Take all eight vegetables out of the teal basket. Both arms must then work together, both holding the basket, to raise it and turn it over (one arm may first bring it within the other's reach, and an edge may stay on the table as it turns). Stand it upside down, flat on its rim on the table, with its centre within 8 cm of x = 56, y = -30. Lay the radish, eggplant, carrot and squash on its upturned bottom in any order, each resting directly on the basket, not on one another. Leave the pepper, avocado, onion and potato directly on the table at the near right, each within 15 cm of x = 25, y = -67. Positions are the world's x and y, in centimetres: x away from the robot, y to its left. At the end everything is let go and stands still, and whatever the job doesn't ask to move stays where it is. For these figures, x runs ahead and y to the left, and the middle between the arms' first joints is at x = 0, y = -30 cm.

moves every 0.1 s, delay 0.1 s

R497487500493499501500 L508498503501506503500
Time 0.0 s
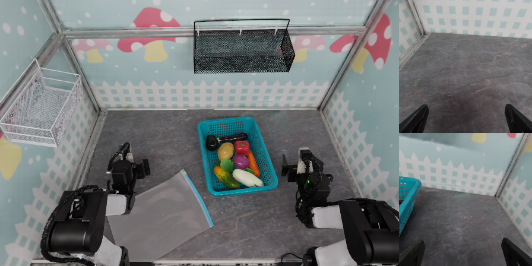C551 R588688373507513599598482495093 L429701378490538592599499512094

R494473500486499502500 L515496505502512507500
R483463501481498503500 L522494508503518510493
R474471501475498503500 L528490510505522513493
R467505497466499504500 L531486512508525514492
R466524493462500503500 L533482513510526514500
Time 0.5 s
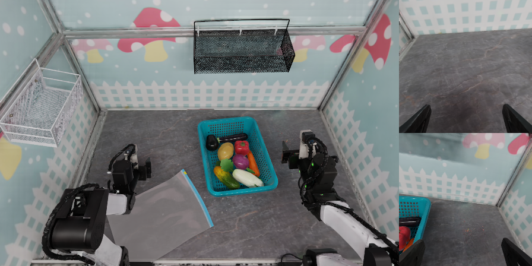C551 R580668376502524597599484502093 L435703379502539592599509494086

R466523491465502502500 L534479514513526514494
R467515492469503502500 L535476515514526514500
R468508493472504502500 L535476514516526515495
R469503493474504502500 L536476513517526515500
R468500492474504502500 L535477512518526515494
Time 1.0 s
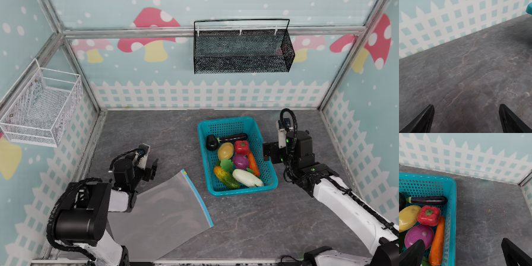C551 R562670377498556583599488511093 L445702381523534591591525467078

R468499491475503502500 L535477510518526514500
R467499490475503502500 L535476509519526514494
R468499489475503501500 L535477508520526514500
R468499489475503501500 L535479506520525514495
R469499488475502501500 L534481505521525513500
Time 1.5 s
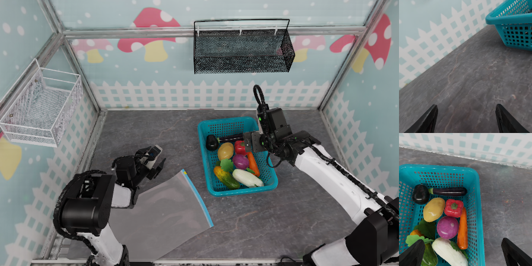C551 R546665378496575566599494514093 L455700383544527586573544448070

R473501486477502501500 L534481503522524513495
R477502484478501501500 L533482502522524512500
R484504483482501500500 L533482501523524512495
R489504484485501500500 L532482500524524512500
R494505484488501500500 L531484499524523511495
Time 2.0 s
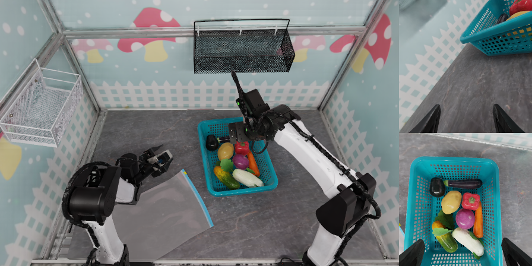C551 R535663378495586551599498514093 L464699384562519576550564442063

R495503487490501500500 L531485497524523511500
R497503489492501500500 L530487496524522510495
R498502491494501500500 L530488495524522510500
R499503492495500500500 L529489494525522510500
R499503493496500500500 L528490493525522509500
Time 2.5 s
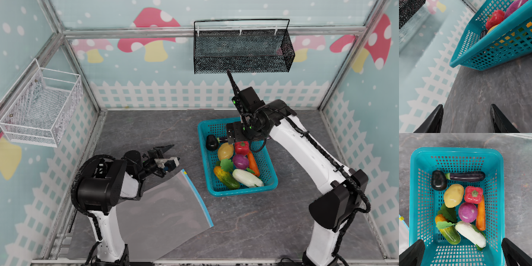C551 R534663377495589545599498513093 L473697384578511562528582450057

R498502494497500500500 L527492492525521508495
R498502495497500500500 L526494491525521508495
R499501496 L526495490525521508494
R499501497 L524495490524520507500
L518496492519515505500
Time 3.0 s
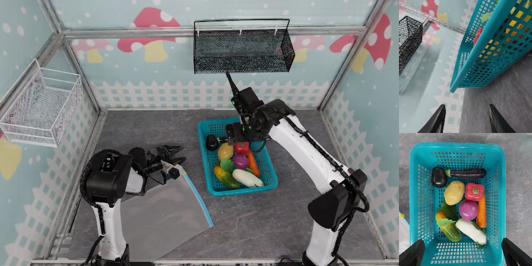C551 R534664375495590543599499513093 L482696382589505545510595470050

L516498492516513504500
L515499492515512503500
L515499493514512503500
L512499495511510502500
L511499495510509502500
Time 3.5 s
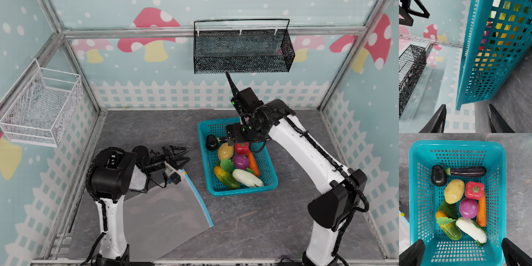C551 R534664375495590543599499513093 L486696380594502534503599486050

L511500495510510502500
L510501495508508502500
L510502495507508501500
L508502495506507501500
L507502497505506501500
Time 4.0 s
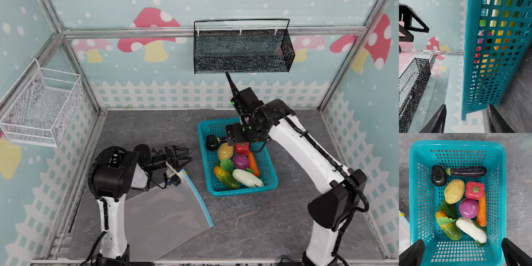C551 R534664375495590543599499513093 L488696379596501527500600496050

L506501498503504500500
L505501499501503500500
L505502499
L504501499
L504501499
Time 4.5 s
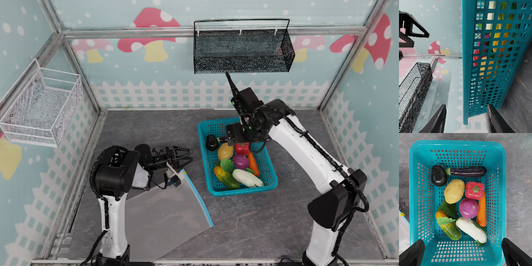C551 R534664375495590543599499513093 L489696378597500524500600499050

L502502499
L501502500
hold
hold
hold
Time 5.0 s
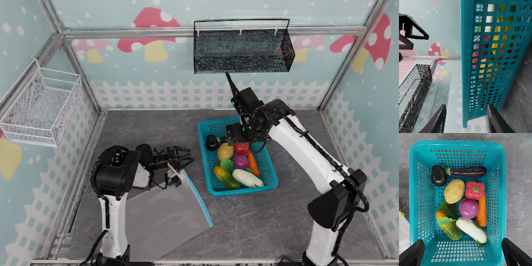C551 R534664375495590543599499513093 L490696378597500523500600499050

hold
R496509503500499497500 L509500502500500500493
R492519506499497493500 L519499505500500500493
R490530509498495489500 L524500506499499500492
R492537511497495486500 L524501508499498500495
R497535510498495485500 L518503510498496500492
R502530509500495486500 L513503511498496501494
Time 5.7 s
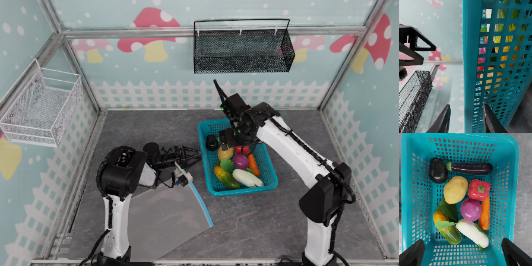C551 R529675377503592538598489518093 L499695378598500519500600500037

R505524507501495487500 L510503510498496501500
R506517504500496490500 L505502508499496501500
R507516504500497491500 L503502507499496500500
R507516502499497492500 L502502506499496500500
R508517501499497492500 L503501506500497500500
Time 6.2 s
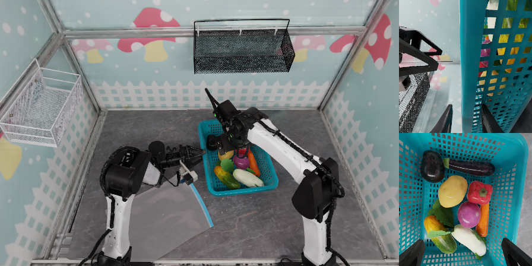C551 R529680379509592539596481522093 L501696380598501520500600498034

R508518501498497492500 L503500505
R508517501498498492500 L503500505
R507517501498498492500 L503500504
R508517500499498492500 L503500504
R508515499499498493500 L502500504
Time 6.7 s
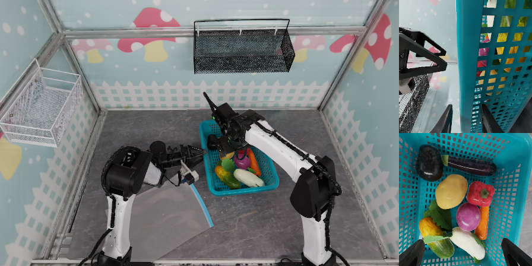C551 R530684380512591539594477524093 L502696380598501521500600498034

R507511499499498494500 L501500504500498500492
R506507499499499495500 L501500504500497500492
R506506499499499495500 L501499504
R506506499499499495500 L501499504
R506506499499499495500 L500499503
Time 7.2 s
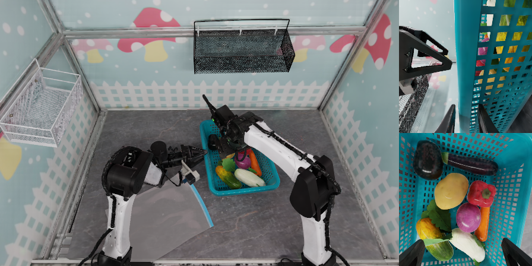C551 R531686380514591539593475525093 L503697380598501522499600498027

R505505498499499496500 L499499502
R504505498499500497500 L499499501500500500492
R503503498 L500499500500500500492
R501501499 L500499500500501500486
L500499500500501500487
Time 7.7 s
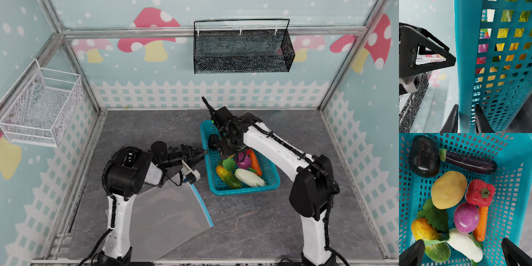C551 R532687380517591538592472526093 L503696381597501523499600498015

L500499499500501500490
L499502498498500500491
L499502498498500500495
L499502498498500500495
L499502498498500500495
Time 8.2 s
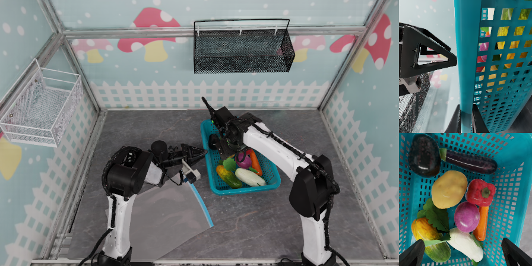C551 R532687379517591538592472526093 L503696381597500523500600500013

L499502498
L499502498
L499502499
L499502499
L499502499
L499502499
hold
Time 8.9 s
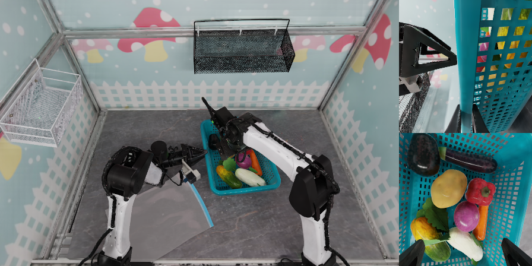C551 R532687379517591538592472526093 L503696381597500523500600500013

hold
hold
R505510501499495503495
R510521503497491506495
R514530504497486510493
R513523511500484514500
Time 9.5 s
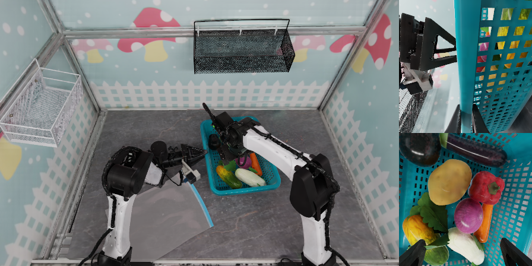C551 R536698377517594531590473533089 L503696381597500523500600500013

R506516516504484516500
R498513518506485516500
R492505515506488513500
R491504513506492510500
R491503513507495508500
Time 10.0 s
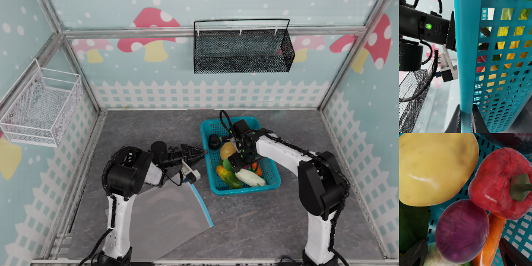C551 R541709379504596529588483545087 L503696381597500523500600500013

R494507510506496507500
R497505508505498506500
R497503509504498505500
R497503509504499505500
R498505507503499504500
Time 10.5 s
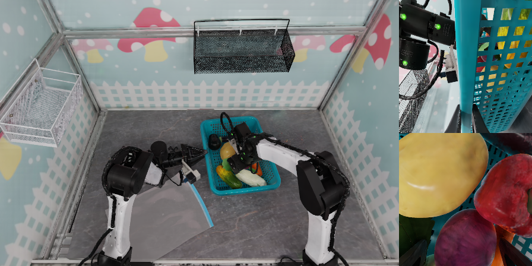C551 R540713380500594533587484546087 L503696381597500523500600500013

R499508505502499504500
R499506505501499503500
R499507505501499503500
R500509504501499503500
R501509504
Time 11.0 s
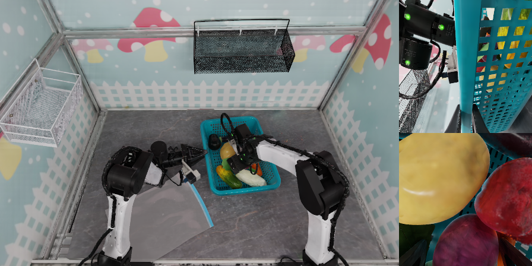C551 R540714381499594534587484546087 L503696381597500523500600500013

R501508502500499503495
R502508501499500502495
R502507501499500502490
R502506500499500502490
R502505500499500502490
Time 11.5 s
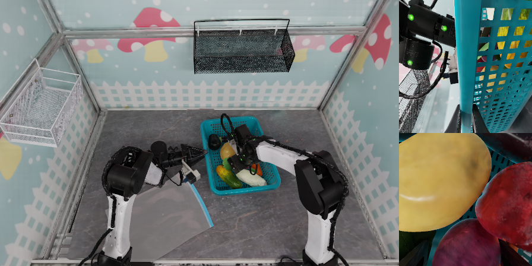C551 R540715382498593535587484546076 L503696381597500523500600500013

R501504499499500502490
R500503498498499501490
R500503496498499500490
R499503495498499500490
R498503495498499500490
